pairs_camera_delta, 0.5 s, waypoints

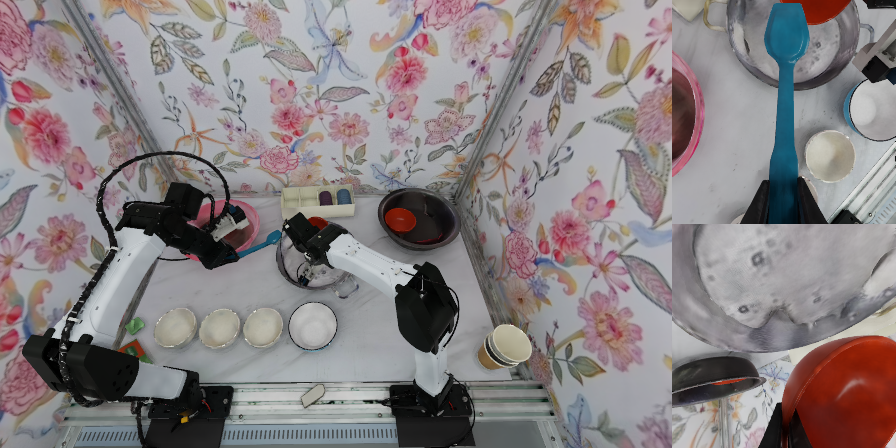R -23 67 861, 13 -1 99, -83 -54 10, 6. L -264 81 739, 39 37 84, 67 51 -54, 19. Camera 872, 0 -64 -77

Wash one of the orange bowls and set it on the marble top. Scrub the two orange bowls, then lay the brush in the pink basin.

R: position x=+6 y=-10 z=-6 rotation rx=+4.5 ry=+18.7 rz=-18.0 grip=-6 | L: position x=+2 y=+5 z=-8 rotation rx=-0.5 ry=+1.5 rz=+1.8 grip=-19
